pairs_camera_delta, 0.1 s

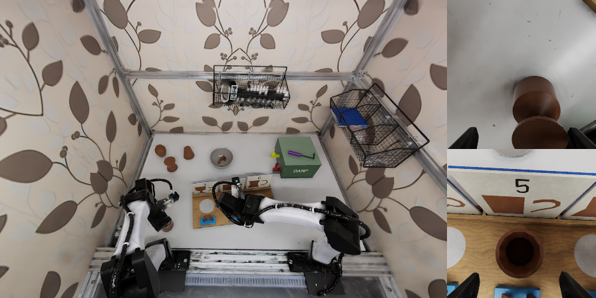R 56 229 827, -8 0 100, 99 -13 8, 73. L -275 302 813, 5 55 84, 69 58 -43, 80. Camera 898, -1 -63 -77

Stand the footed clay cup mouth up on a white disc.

R: position x=+0 y=+0 z=+0 grip=+1 | L: position x=+5 y=+9 z=-6 rotation rx=-2.6 ry=+0.9 rz=-0.7 grip=+1
